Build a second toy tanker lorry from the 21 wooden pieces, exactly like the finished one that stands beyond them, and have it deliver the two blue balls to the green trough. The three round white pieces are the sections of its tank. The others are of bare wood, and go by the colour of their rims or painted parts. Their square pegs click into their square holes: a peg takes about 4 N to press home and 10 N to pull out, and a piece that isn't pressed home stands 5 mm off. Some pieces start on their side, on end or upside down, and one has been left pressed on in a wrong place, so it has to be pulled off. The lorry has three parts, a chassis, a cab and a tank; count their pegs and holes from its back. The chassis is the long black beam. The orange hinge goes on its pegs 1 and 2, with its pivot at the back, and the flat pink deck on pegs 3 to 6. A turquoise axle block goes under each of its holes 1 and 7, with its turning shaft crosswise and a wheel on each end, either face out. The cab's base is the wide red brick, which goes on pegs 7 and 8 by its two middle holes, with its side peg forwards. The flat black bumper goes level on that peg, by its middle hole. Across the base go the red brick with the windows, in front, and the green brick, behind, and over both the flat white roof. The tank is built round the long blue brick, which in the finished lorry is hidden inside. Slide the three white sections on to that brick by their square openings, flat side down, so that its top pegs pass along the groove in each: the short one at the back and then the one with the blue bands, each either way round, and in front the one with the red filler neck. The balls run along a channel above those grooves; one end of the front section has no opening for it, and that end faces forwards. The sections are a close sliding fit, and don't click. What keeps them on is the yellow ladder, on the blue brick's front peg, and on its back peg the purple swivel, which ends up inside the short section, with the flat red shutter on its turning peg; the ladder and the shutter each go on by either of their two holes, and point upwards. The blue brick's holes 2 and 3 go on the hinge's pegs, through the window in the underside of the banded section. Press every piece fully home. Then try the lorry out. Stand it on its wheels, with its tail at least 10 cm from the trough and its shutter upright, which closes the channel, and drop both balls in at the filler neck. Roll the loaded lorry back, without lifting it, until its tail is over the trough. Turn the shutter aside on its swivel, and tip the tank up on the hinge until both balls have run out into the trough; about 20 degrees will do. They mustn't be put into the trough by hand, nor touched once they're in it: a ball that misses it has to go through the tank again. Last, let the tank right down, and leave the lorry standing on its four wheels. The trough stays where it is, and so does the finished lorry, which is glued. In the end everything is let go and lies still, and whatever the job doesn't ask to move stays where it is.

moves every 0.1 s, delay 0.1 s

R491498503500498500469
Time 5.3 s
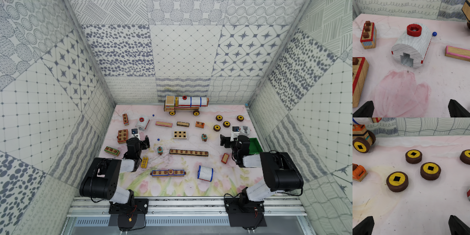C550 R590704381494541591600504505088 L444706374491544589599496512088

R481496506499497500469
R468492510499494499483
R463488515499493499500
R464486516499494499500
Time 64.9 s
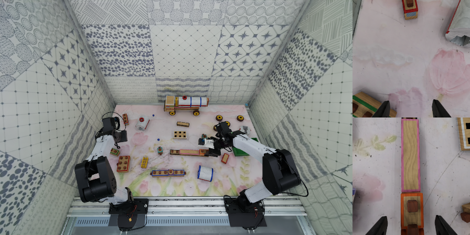C550 R548705350447584511508492599055 L416698371490586551598501518050

L492495533500496500500
L491496535499496500500
L490497544499496500500
L493498532499497500500
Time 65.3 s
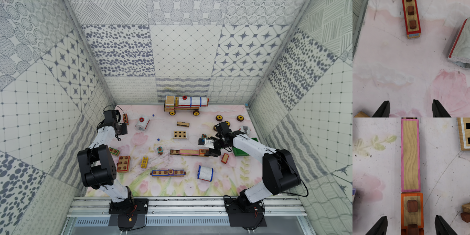C550 R548705350447584511508492599055 L413698383488586550598501521050

L493500529498496500500
L492500532498496500500
L490501542498496500500
L493503530498497499500
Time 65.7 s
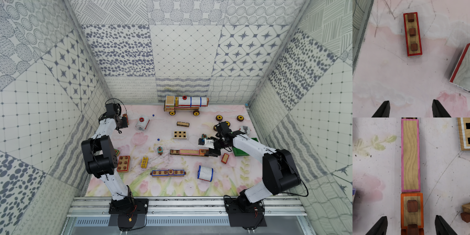C550 R548705350447584511508492599055 L411698397487586550597501524050

L493505528498496499500
L493507530497496499500
L491507540498495500500
L494508529497497500500
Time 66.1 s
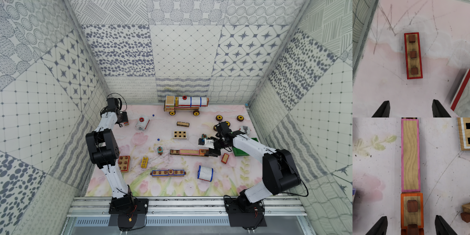C550 R548705350447584511508492599055 L408699409486585550596500527050

L494512522496496499500
L493512518496496499500
L492512521497496500500
L493514517497497500500
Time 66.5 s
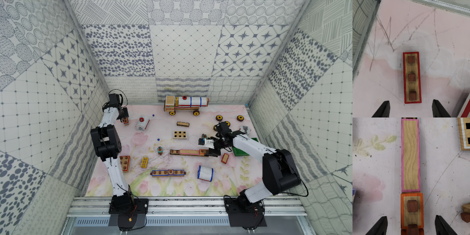C550 R548705350447584511508492599055 L406701417485586549595500530050

L495513513497497500500
L497509508497498500500
L498509506498498500500
L499509504
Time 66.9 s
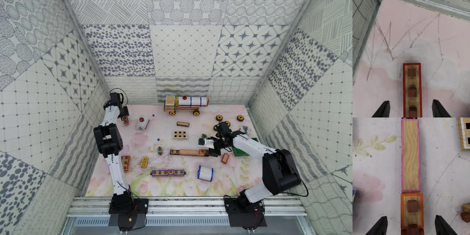C550 R548705350447584511508492599055 L405704421484587547595500532050

L499511505
L499512506
L498512507
L498510507
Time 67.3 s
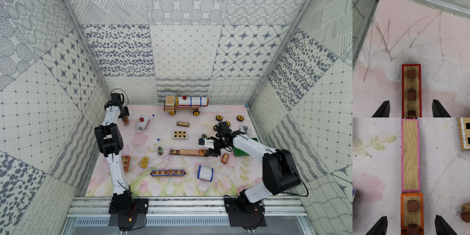C550 R548705350447584511508492599055 L405706421484587546595500533050

L498507507
L498503506
L498501506
L498501505
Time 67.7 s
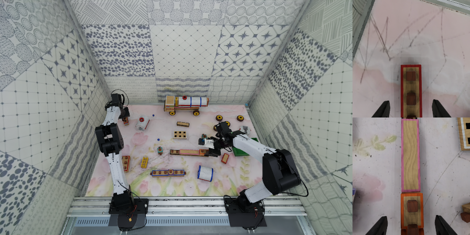C550 R548705350447584511508492599055 L405708422485588546595500533050

L498501505
L499503504
L499503504
L499502502
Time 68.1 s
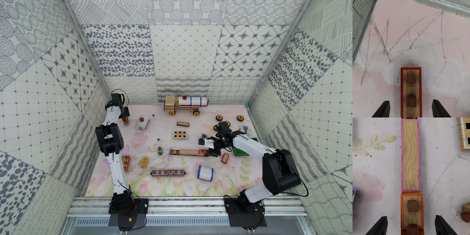C550 R548705350447584511508492599055 L405708423484587546594500533050

hold
hold
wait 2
L499507502499499500500
L498514503
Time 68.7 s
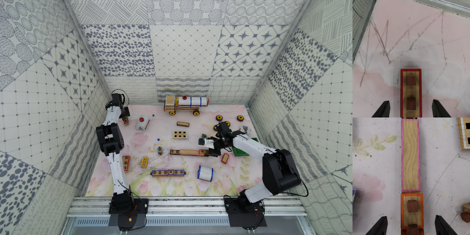C550 R548705350447584511508492599055 L405709423484587546594500533050

L497520504
L497522502
L497518503
L496514503
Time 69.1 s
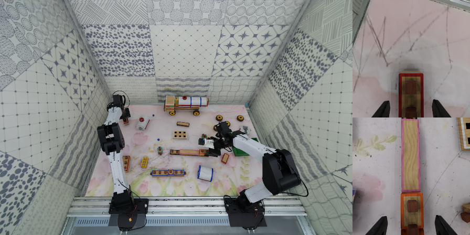C550 R548705350447584511508492599055 L404714424483588545594501533050

L496511502
L497511501
L498511501
L498512501
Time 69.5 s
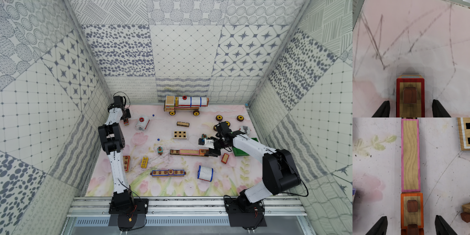C550 R548705350447584511508492599055 L404716426483587546594501534050

L498513500
L498512499
L498509498
L499506498
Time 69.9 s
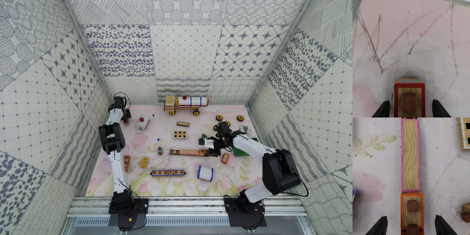C550 R548705350447584511508492599055 L404718426483587546594501534050

L499504498
L499504498
L499504498
L499504498
L499505497
L500504497
L499504497
L499502498
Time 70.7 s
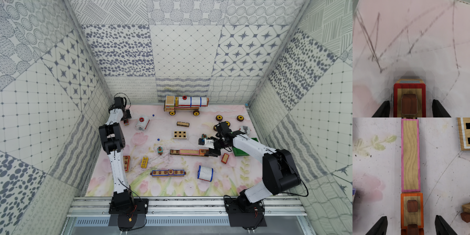C550 R548705350447584511508492599055 L404719426483588545594501534050

hold
hold
L499500500500500500460
L500500500500500500460
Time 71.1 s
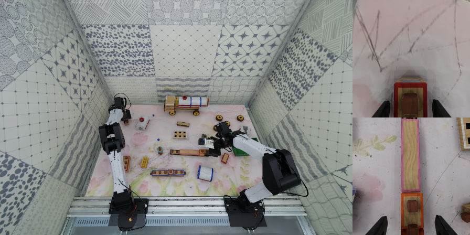C550 R548705350447584511508492599055 L404720426483588545594501534031

L500499500500500500469
L500499500500500500470
L500500500500500500470
hold
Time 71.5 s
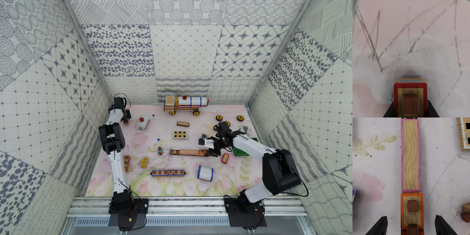C550 R548705350447584511508492599055 L404720426483588545594501534031

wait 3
L500490500502500500490
L501480500503500500490
L503466487503502500490
L505453475503504500490
L506448463503505500490
L505444464505506501490
L506447466506506501490
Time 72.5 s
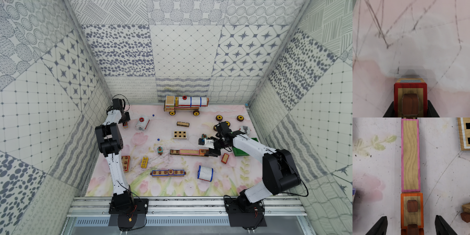C550 R548705350447584511508492599055 L405716415485590542595501532031

L505457479507505502490
L506465477507505501490
L507469473506505501490
L507468465506505501490
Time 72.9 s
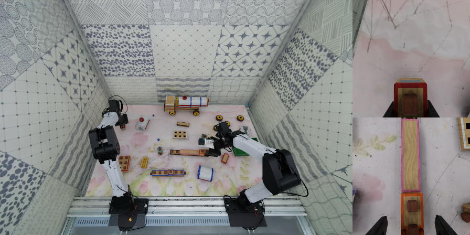C550 R548705350447584511508492599055 L407709404487590542596501528031

L504465477507504501490
L505464478508504502490
L506467474508505501490
L509472463506505501490
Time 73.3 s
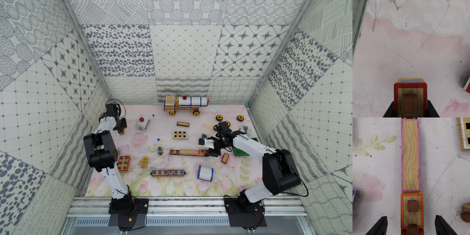C550 R548705350447584511508492599055 L408705393488589543597501525031

L506473473506504501490
L505473475507504501490
L507475473506505501490
L508479462505505501490
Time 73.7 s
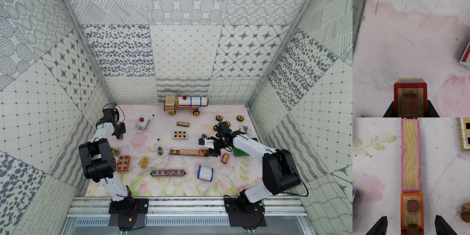C550 R548705350447584511508492599055 L411702380490589544598500522031

L507478472505505501490
L508479471505505501490
L508483468504505500490
L510486459503506500490
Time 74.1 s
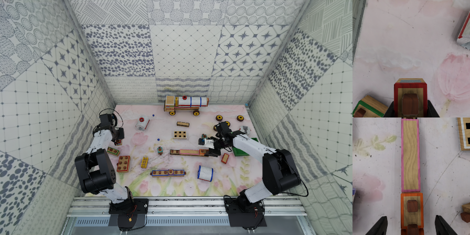C550 R548705350447584511508492599055 L412699369491589545598501519031

L508485468503505500490
L509487468503505500490
L511491465502506500490
L512495457501506499490
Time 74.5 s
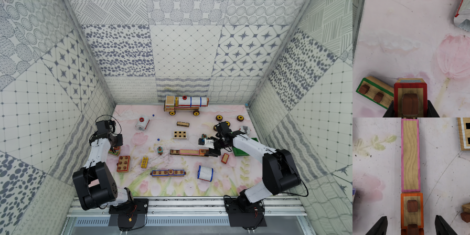C550 R548705350447584511508492599055 L414698358492588546599501517031

L511493466502506499490
L511496468502506499490
L511501468502507499490
L511504466501507499490
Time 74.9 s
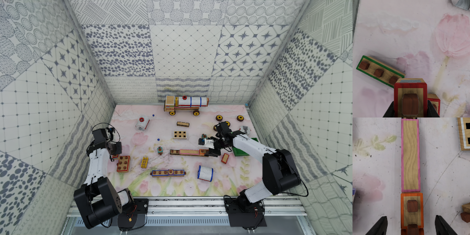C550 R548705350447584511508492599055 L415698348493588546599501514031

L510502473502506500490
L510504484502507500490
L509507491502506499490
L508509494502505499490
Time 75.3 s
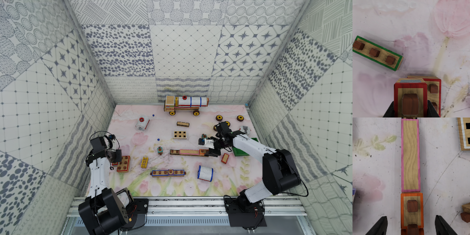C550 R548705350447584511508492599055 L417702338495589545600500510031

L506505498503504500490
L504502502505504501490
L501499505506503501490
L501499505506502501490
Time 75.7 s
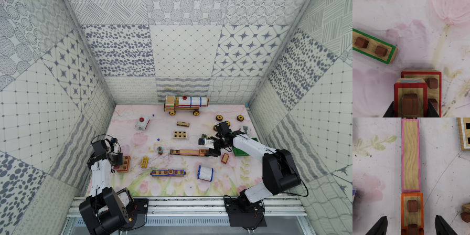C550 R548705350447584511508492599055 L418707336497590544600499508031

L500499505505502501490
L501500505505502501490
L501497505505501500490
L502496505504501500490
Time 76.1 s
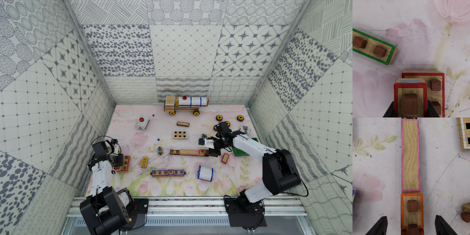C550 R548705350447584511508492599055 L418708336496589545600500508031

L502494505504501500490
L502495504503501500490
L502495504503501500490
L502495503503501499490
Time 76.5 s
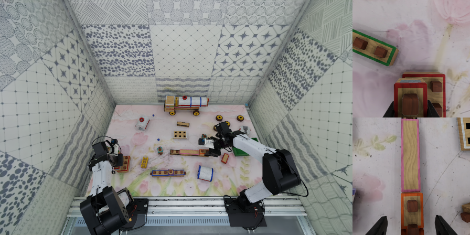C550 R548705350447584511508492599055 L418708337496589545600500508031

L502495503503501499490
L502496503
L501496502
L500497501
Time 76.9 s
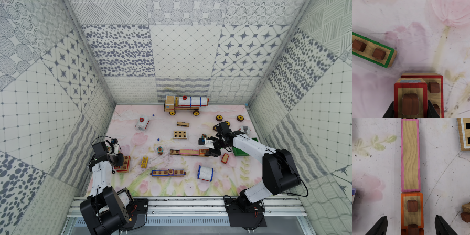C550 R548705350447584511508492599055 L418708337497588547600499507031

hold
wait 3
L500501499500500501490
L500502499501500501490
L500502499
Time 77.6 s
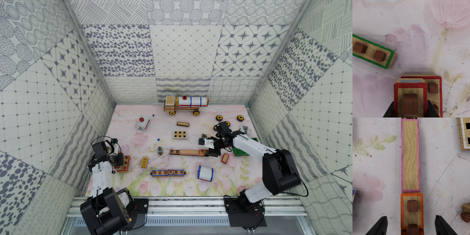C550 R548705350447584511508492599055 L418707338497587548600500507031

L500502499
L499502500
L499503500499500500490
L500504499
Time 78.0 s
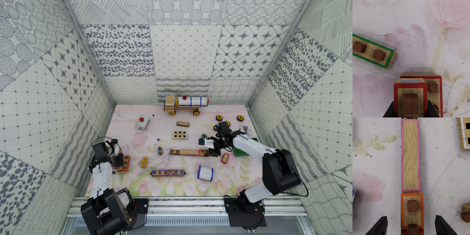C550 R548705350447584511508492599055 L418708338497587549600500507031

L500505499498500499490
L500506498497500499490
L501508498497500499490
L501506498
L500505499
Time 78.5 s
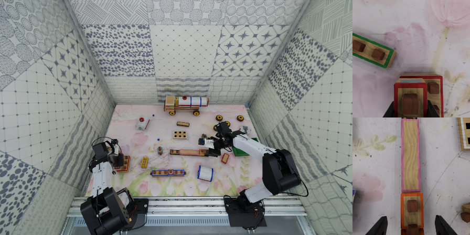C550 R548705350447584511508492599055 L419709337497588548600499507031

L500504499
L500504499
L500504499
L500504499
L500503499
L501503498
L501502498
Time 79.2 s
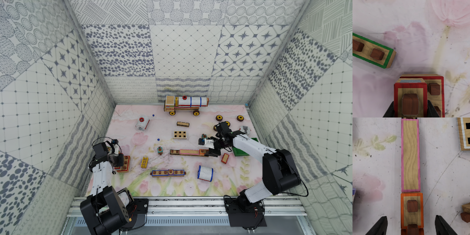C550 R548705350447584511508492599055 L418709337498588547600499507031

L501501498
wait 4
L502512492496499500490
L504524485493498499490
L506531478489498498490
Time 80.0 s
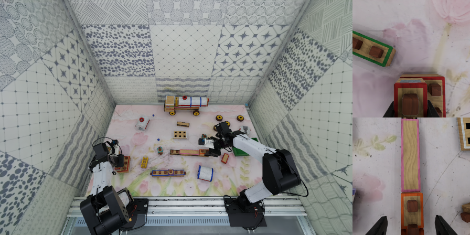C550 R548705350447584511508492599056 L418710337497588547600499507031

L508538472484498496490
L508536471483498496490
L508534472484498496490
L508531472484498496490
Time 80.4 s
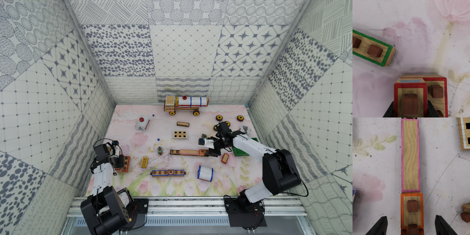C550 R548705350447584511508492599056 L418712337496588548600500507031

L509532472484498496490
L509531472484498496490
L507523479488498497490
L504515487493499498490
L502506494497500499490
L500498501501500500490
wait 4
L500500500499500500525
L500499500500500500525
L500499500500500500522
L500498500
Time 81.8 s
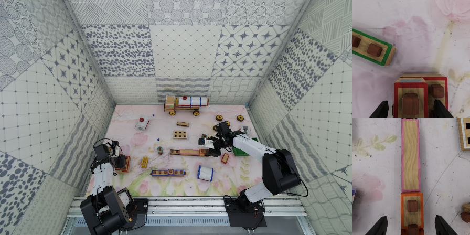C550 R548705350447584511508492599056 L418712336496588547600500508054

hold
hold
L500498501
L500498501
L500498501
L501498501
L501498501
L500498501
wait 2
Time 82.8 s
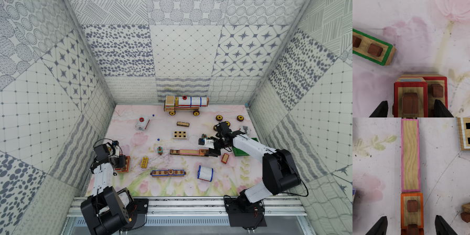C550 R548705350447584511508492599056 L418712336496588547600500507054

hold
L501491499502500501500
L500482496503500502500
L500470493506499503500
L500462492507499504500
L504459495501502503500
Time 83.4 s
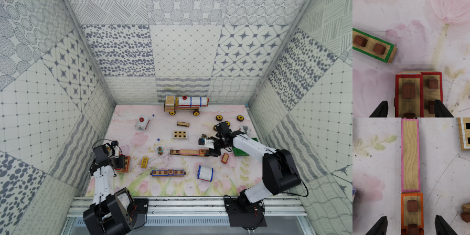C550 R548705350447584511508492599056 L419706335494586551600503508054

L510460499493506502500
L510466504485509501532
L509474504479511501532
L502485503475510501517
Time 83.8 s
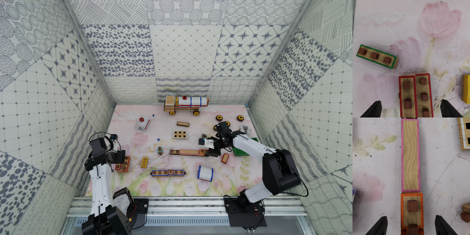C550 R548705350447584511508492599056 L421691338495586550600506500077

L498491503474511502500
L493495503475512503500
L490498504475513504500
L487502505475513504500
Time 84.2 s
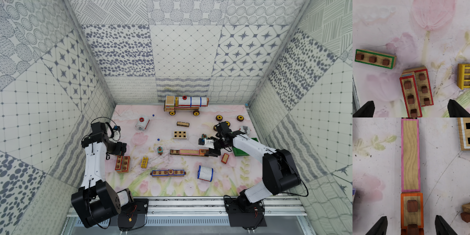C550 R548705350447584511508492599056 L420687342500596529599504487086

L486505506475514504500
L481509506478512503500
L478512506480511503500
L474519507486507502500
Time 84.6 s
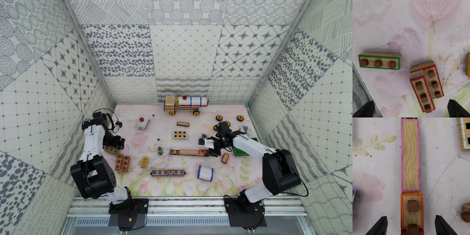C550 R548705350447584511508492599056 L415689348501600508596501473086

L470523509491504502500
L469524509495502502500
L471525510497501502500
L474523511
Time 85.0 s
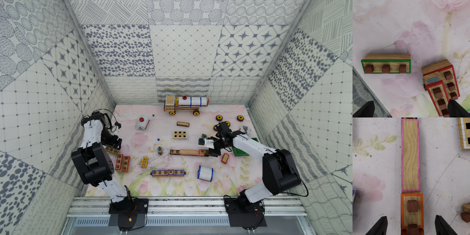C550 R548705350447584511508492599056 L408696350501600498595498469086

L477521509
L480519507
L483517506
L487513503
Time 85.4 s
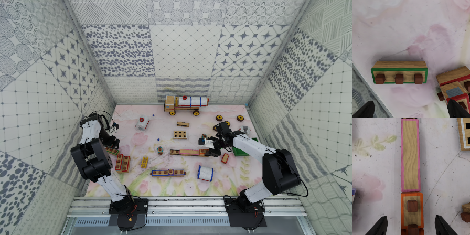C550 R548705350447584511508492599056 L402702353501600500595499469086

L490513501
L491513499
L492514498
L492516496497500501500
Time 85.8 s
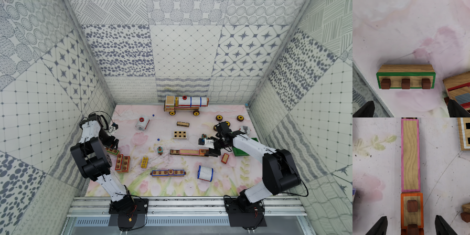C550 R548705350447584511508492599056 L400704355500600501595500468086

L493518495496500500500
L494518494496500500500
L495515495496499500500
L496512494496499500500
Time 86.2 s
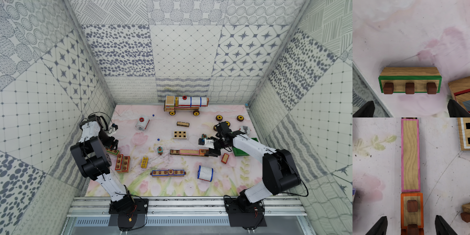C550 R548705350447584511508492599056 L399706355500600501595501467086

L497510494496499500500
L497509494496499500500
L497510493496499500500
L498510493496499500500
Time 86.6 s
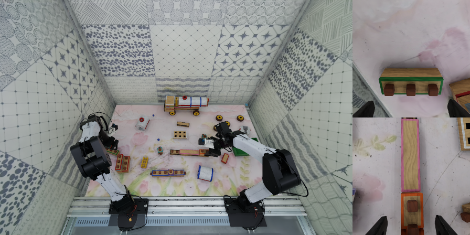C550 R548705350447584511508492599056 L398706355499600501595501467086

L498508494496499500500
L499505496
L499501498
hold
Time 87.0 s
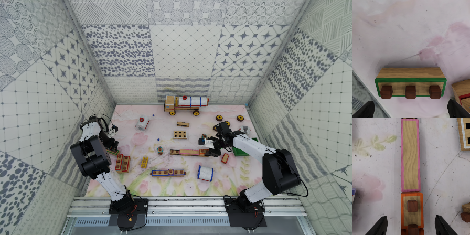C550 R548705350447584511508492599056 L398709354499600498595500468086

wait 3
L501503500
L501507500
L501510500
L500509500
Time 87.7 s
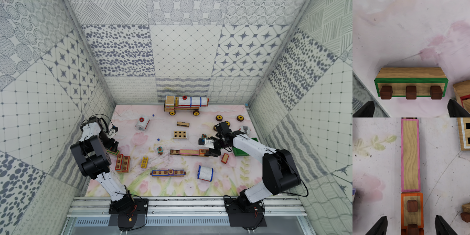C550 R548705350447584511508492599056 L398710353499600498595500468086

L500509501
L500510502
L500511501
L500509501
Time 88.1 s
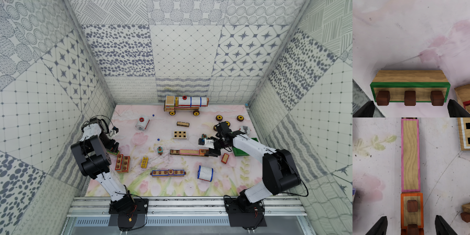C550 R548705350447584511508492599056 L398712353499600498595500468086

L500506501
L500503502
L500502501
L500503501
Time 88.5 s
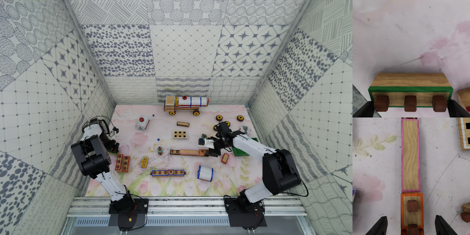C550 R548705350447584511508492599056 L398713353499600498595501468086

L500502500
hold
hold
hold
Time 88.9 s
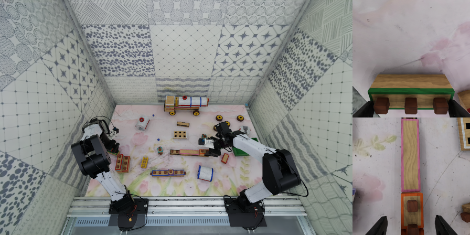C550 R548705350447584511508492599056 L398714353499600498595500468086

hold
L500500500500500499460
L500500500500500499460
L500500500500500499460
L500500500500500500460
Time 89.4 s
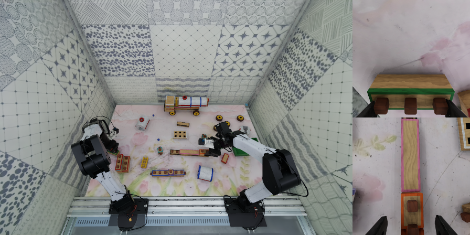C550 R548705350447584511508492599056 L398714353499600498595500468077

L501500500500500500460
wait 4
L500491500502500501490
L501483501505500502490
L504475508505500502490
L507468516505500503490
L514459527505501503490
